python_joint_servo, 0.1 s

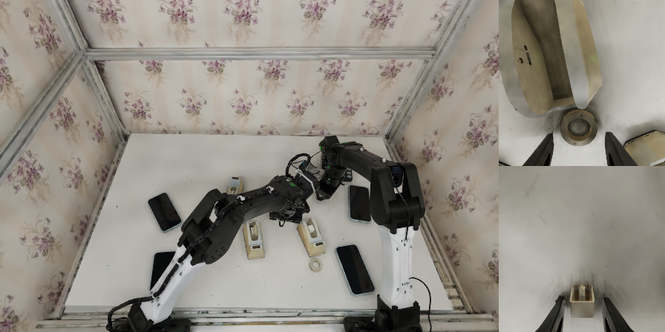R joints 9 130 98 -55 -3 -41, 437 -220 13, 5 7 -100, 77 -64 0, 36. L joints -51 135 108 -49 -11 -40, 348 -74 25, 31 -6 -95, -17 -99 1, 49. Camera -135 59 870, 64 -2 -77, -1 -100 1
right.servo_j([0.157, 2.277, 1.714, -0.954, -0.053, -0.711])
right.gripper.move(0.036)
left.servo_j([-0.895, 2.356, 1.892, -0.853, -0.197, -0.696])
left.gripper.move(0.049)

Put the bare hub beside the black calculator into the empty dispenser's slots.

right.servo_j([0.160, 2.256, 1.718, -0.936, -0.096, -0.712])
right.gripper.move(0.037)
left.servo_j([-0.895, 2.394, 1.896, -0.858, -0.194, -0.696])
left.gripper.move(0.050)
